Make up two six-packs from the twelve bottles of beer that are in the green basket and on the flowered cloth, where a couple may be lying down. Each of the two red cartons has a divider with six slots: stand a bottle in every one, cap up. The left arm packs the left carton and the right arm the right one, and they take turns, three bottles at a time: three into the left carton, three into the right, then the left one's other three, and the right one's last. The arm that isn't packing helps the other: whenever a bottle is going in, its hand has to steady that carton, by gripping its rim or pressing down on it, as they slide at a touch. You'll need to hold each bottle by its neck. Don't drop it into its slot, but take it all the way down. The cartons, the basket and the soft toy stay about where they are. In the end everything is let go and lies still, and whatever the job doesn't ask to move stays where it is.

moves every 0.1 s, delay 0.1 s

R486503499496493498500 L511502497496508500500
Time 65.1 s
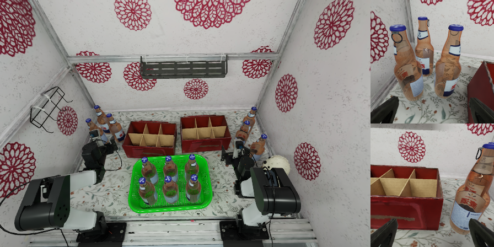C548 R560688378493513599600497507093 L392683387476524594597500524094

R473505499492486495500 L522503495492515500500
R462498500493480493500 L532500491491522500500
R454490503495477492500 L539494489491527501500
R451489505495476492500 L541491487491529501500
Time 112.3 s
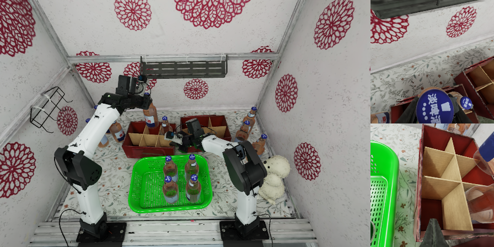C548 R479690380419555522509474596000 L454642416527561574594501465038

R504511495496501497500 L493490490502497499490
R504511495496501497500 L493487489502497499490
R504511495496501497500 L493483489503497498490
R504511496496501497500 L492480489503497498490
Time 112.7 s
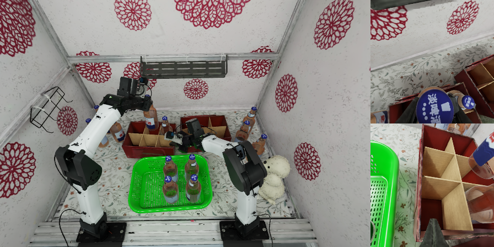C548 R479690380419555522509474596000 L455645416527563573594501465038

R504511496496501497500 L493479489503497498490
R504511496496501497500 L493479488503497498490
R504511496496501497500 L493480489503498499490
R504511495496501497500 L494481490503498499490
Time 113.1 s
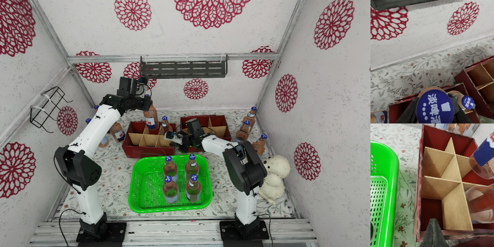C548 R479690380419555522509474596000 L454644415526562574594500466038

R504511496496501497500 L495487493
R504511496496501497500 L497497497
R504511495496501497500 L499506500
R504511496496501497500 L500512502497500501490
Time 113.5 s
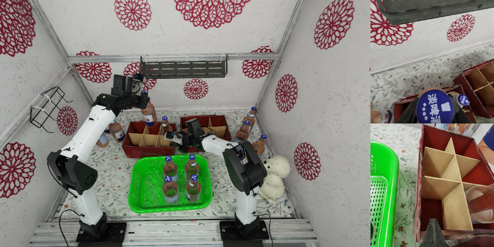C548 R479690380419555522509474596000 L453637412526558577595500468038

R504511496496501497500 L501512502497500501490
R504511495496501497500 L501511502497500501490
R504511495496501497500 L501509502
R504511495496501497500 L502507503
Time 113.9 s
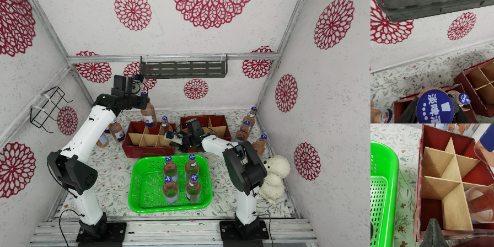C548 R479690380419555522509474596000 L452638412526559577595500468038

R504511495496501497500 L502506503
R504511496496501497500 L501506503
R504511496496501497500 L502509506500501500490
R504511496496501497500 L503511508502501500490
R504511496496501497500 L503515509
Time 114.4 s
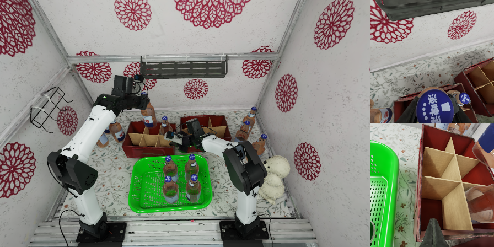C548 R479690380419555522509474596000 L452639412526560576595500468038

R504511496496501497500 L502515509
R504511495496501497500 L502509507503500499490
R504511495496501497500 L501502506505500499490
R504511495496501497500 L502498506506501498490
